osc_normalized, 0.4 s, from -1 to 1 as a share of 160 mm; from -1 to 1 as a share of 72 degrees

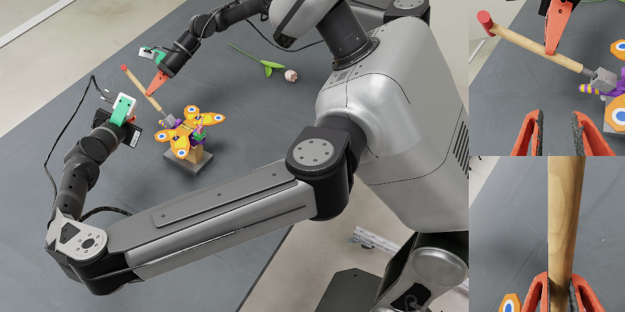R 563 -14 189, 25 83 -50, 55 -55 -63, 13. L 512 129 238, 34 -86 -38, -91 -20 -35, 18. Camera -115 694 983, 34 -58 -74, -86 -50 0

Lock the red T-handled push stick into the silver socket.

[-0.008, 0.001, -0.010, 0.000, 0.000, 0.000, 1.00, 0.000, 0.000, 0.000, 0.000, 0.000, 0.000, 0.61]
